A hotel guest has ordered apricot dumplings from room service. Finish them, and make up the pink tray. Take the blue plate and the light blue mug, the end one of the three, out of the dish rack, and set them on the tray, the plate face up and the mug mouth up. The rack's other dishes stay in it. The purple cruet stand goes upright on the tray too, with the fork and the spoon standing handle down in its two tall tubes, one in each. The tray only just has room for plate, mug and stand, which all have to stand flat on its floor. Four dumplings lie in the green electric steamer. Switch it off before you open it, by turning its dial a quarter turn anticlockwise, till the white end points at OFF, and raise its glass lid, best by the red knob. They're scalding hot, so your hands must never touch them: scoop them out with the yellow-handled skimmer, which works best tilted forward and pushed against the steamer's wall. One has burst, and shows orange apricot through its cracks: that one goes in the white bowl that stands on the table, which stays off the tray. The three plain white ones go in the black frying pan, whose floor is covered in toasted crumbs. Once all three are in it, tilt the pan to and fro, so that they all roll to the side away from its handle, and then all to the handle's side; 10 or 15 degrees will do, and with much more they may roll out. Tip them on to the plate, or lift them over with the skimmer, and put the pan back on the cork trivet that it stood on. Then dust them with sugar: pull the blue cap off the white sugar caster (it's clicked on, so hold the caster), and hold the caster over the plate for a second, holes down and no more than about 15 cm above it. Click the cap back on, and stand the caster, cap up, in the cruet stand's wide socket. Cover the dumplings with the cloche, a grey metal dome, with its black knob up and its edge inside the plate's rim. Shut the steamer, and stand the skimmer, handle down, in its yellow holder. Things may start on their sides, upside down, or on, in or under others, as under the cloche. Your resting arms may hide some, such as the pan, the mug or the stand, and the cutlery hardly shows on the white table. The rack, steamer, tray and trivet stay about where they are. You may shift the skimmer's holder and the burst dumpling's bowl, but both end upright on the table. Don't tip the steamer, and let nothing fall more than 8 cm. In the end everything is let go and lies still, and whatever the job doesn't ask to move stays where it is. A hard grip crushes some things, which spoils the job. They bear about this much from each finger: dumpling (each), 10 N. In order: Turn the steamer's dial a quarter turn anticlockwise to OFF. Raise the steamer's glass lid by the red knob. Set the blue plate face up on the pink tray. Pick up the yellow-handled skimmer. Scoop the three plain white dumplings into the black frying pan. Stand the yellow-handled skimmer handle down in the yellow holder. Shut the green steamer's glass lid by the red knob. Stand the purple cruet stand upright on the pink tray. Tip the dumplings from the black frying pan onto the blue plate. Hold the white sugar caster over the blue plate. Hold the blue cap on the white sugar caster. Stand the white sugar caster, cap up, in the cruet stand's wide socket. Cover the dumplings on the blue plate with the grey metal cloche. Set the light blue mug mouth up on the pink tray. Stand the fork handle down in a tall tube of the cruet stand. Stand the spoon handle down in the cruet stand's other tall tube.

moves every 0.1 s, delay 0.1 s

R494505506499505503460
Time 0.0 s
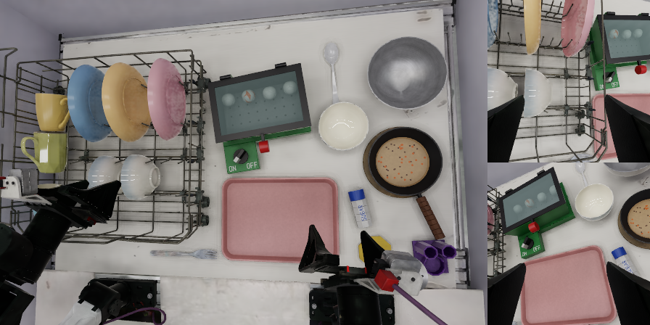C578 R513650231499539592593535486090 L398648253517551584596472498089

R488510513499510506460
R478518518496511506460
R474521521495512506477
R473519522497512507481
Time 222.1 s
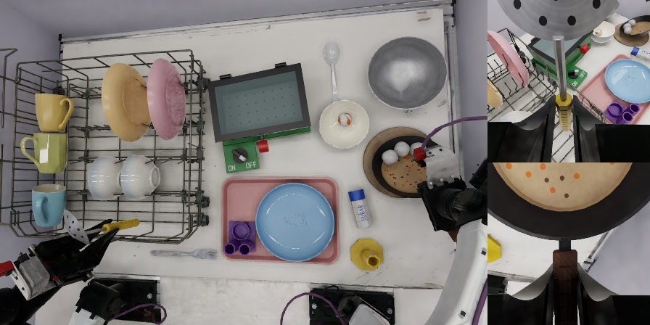C578 R568702234495599512595501531019 L410641232570514570571501429016

R498504506518498505490
R498503504516498504490
R498503503513498503490
R499501504511498502490
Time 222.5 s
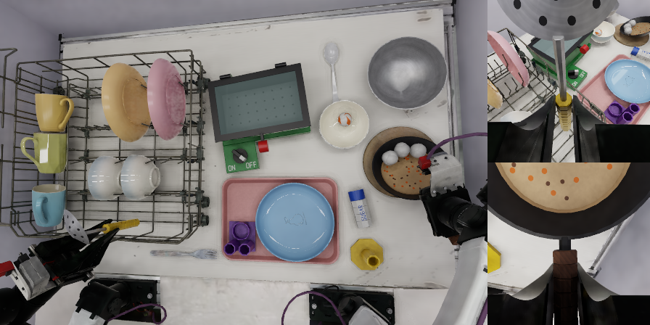C578 R568703233492597521595501531019 L410641232570514570571501429016

R498499505509498501490
R499498506508498501490
R498499505507498501490
R498499505507498501490
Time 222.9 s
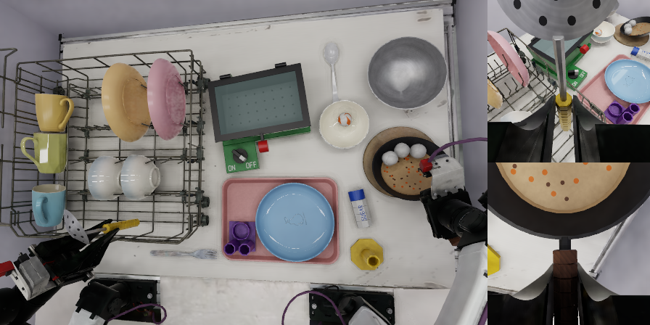C578 R568704233491597523595501531019 L410641232570514570571501429016

R498499504507498501490
R499498504506499501490
R499498504504499501490
R500499504
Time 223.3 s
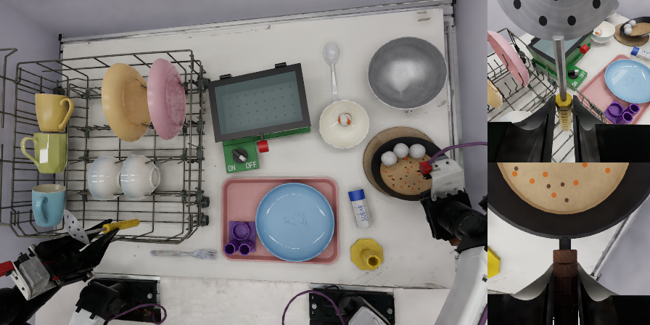C578 R567703233490596528595501532019 L410641232570514570571501429016

R500500502
hold
hold
hold
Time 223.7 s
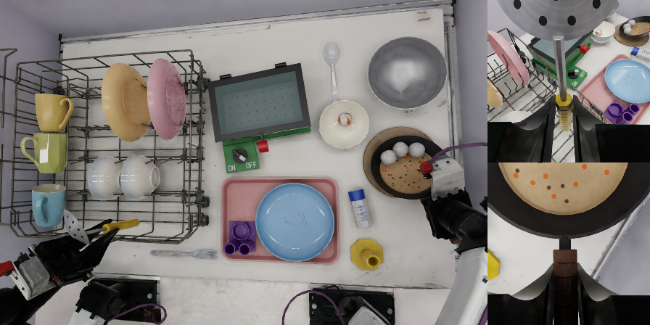C578 R567703234490595529594500533019 L410641232570514570571501429016

hold
R503500501501502496490
R506499503502503493490
R506499503502504492490
R505497502502504491490
R503497502501504490490
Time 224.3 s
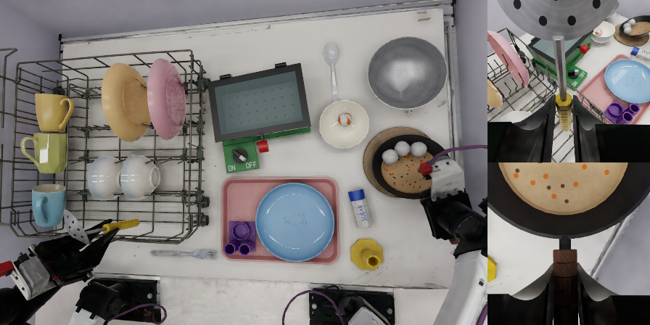C578 R568703234494595532595496531019 L410641232570514570571501429016

R499498501500503490490
R497498500500502491490
R500498500500502493490
R503498500500503495490
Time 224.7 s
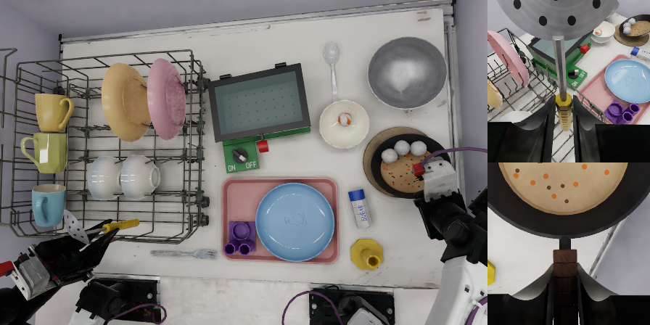C578 R566703234498594533594491532019 L410641232570514570571501429016

R505499501499503496490
R505499501499503496490
R504500501499503496490
R504500501499502497490
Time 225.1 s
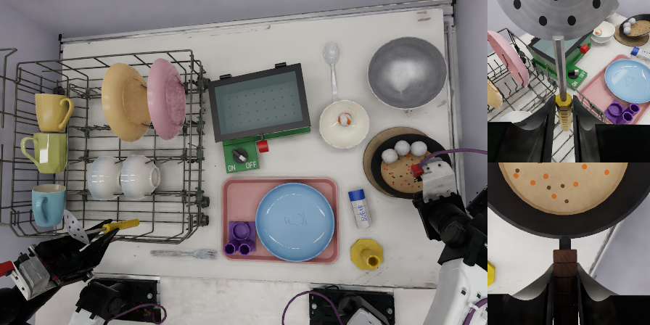C578 R567703234500594533595489531019 L410641232570514570571501429016

R503500501499502497490
R502500500
hold
hold
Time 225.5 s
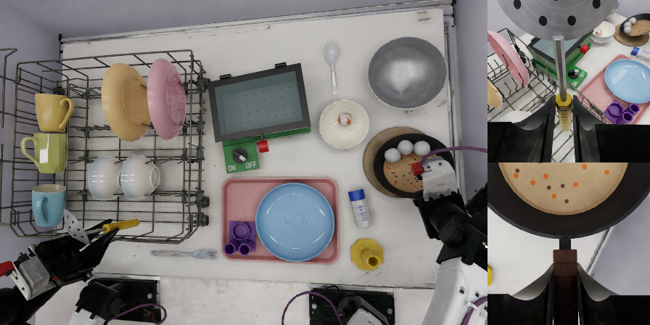C578 R567703234503595532595487529019 L410641232570514570571501429016

hold
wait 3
R496500500500498504490
R492501500501496508490
R492501500501496508490
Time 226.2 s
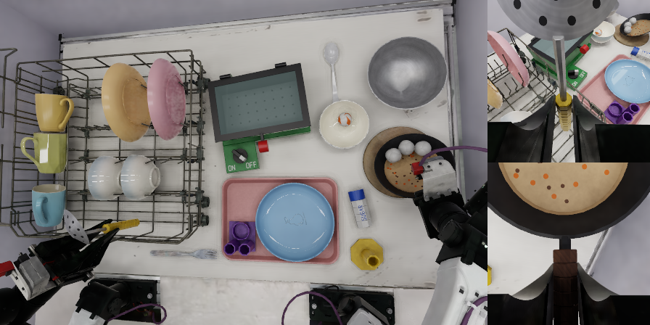C578 R567703234503595532595487529019 L410641232570514570571501429016

R493500500501496512490
R496499500500496514490
R499498501500496515490
R500496504502496516490
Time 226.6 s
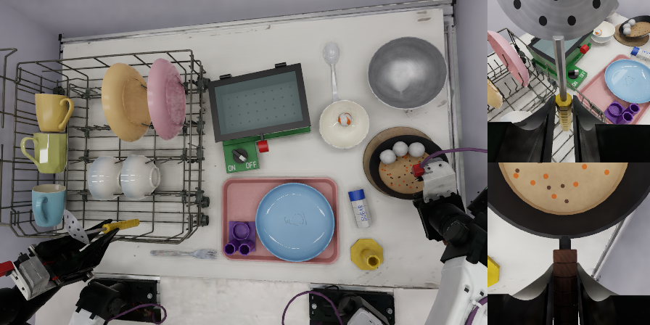C578 R566704234494595531595496531019 L410641232570514570571501429016

R499495505503496515490
R499495504503496515490
R499496504502497513490
R500496504502497511490
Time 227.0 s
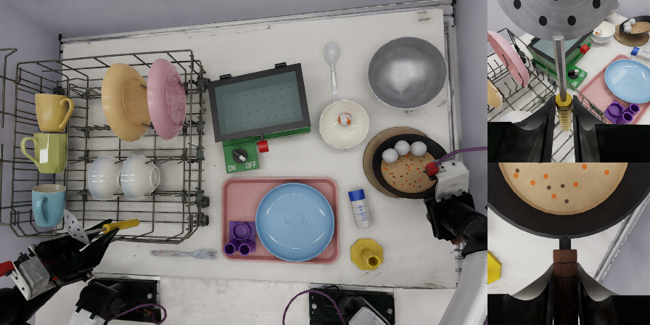C578 R568704234485593532595505531019 L410641232570514570571501429016

R498496504502497509490
R497496503502498507490
R496496502502498506490
R496496502502498506490
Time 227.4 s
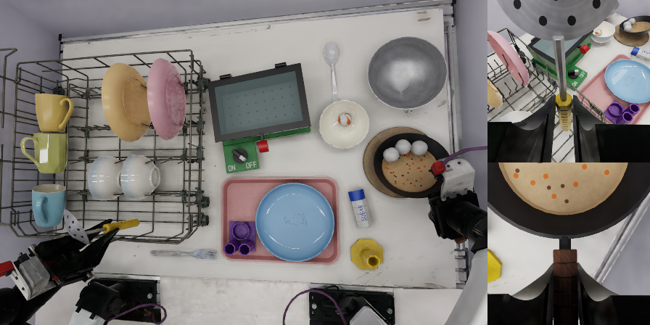C578 R568704235482593532595507532019 L410641232570514570571501429016

R496496502502498506490
R496496502502498506490
R497497502502499505490
R497498502501499503490
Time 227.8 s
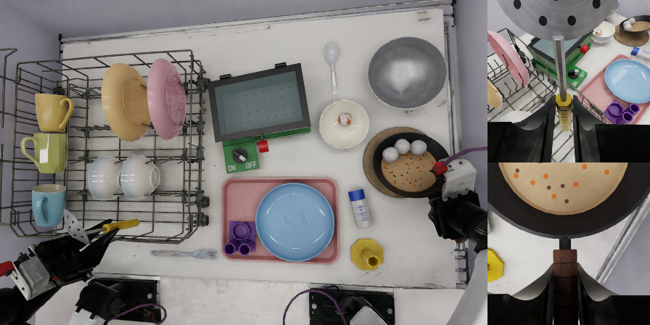C578 R568703235479592534594510533019 L410641232570514570571501429016

R497499501
hold
hold
hold
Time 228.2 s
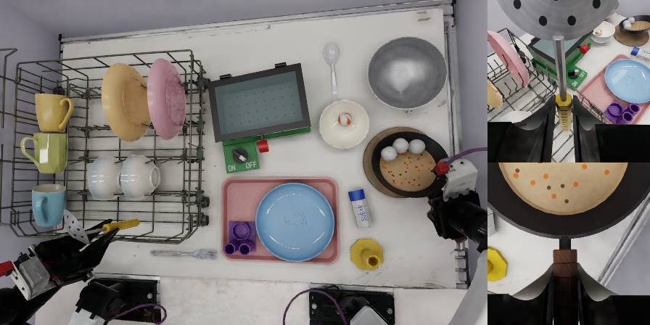C578 R567702235477591534594512533019 L410641232570514570571501429016

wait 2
R502500503503502499490
R503499505506505498490
R500499504509507498490
R496500501510509498490
R492499497511510498490
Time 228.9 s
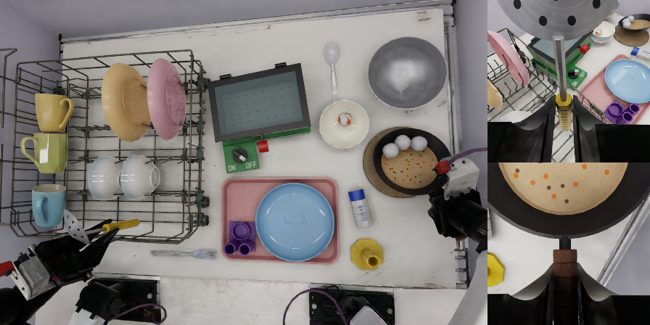C578 R567703236479590539595509531019 L410641232570514570571501429016

R493497497512511497490
R494497499512512497490
R495498500512512497490
R495499500512512497490
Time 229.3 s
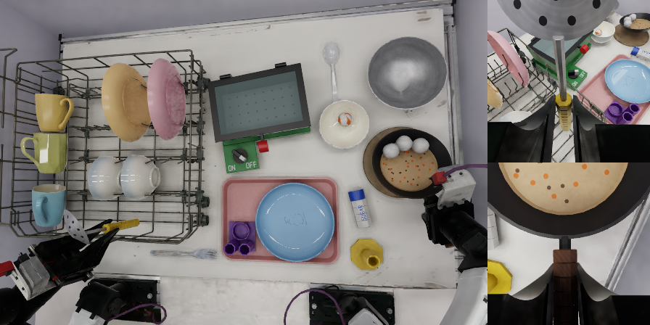C578 R564703234484586548597505523019 L410641232570514570571501429016

R495499501513511497490
R495499501513511497490
R496498502514510497490
R497498504514509497490
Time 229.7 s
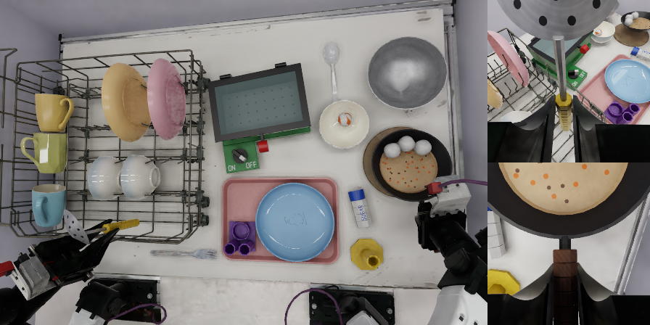C578 R561703233490582556599502516019 L410641232570514570571501429016

R498498504514507498490
R499498506515506498490
R500498506515504498490
R501498506516503498490
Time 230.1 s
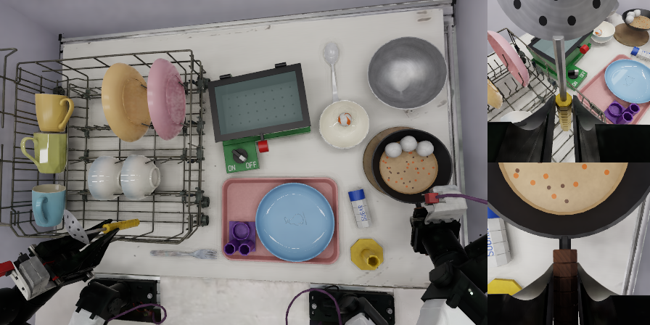C578 R559703232493576564599500511019 L410641232570514570571501429016

R503497507516502498490
R504497507516502498490
R504497507516501498490
R503498506516501498490
